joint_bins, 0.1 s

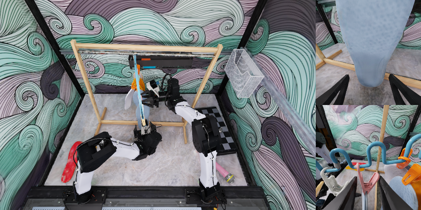R joints 20 117 92 25 -78 -1, 403 30 309, -15 99 0, 99 15 2, 43. L joints -58 116 57 30 -71 -26, 359 28 120, 95 26 -16, 26 -97 -3, 85. Camera -129 -61 880, 65 0 -76, 0 -100 0

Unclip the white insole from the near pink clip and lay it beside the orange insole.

128 128 128 128 128 128 119 129 129 129 130 129 130 234
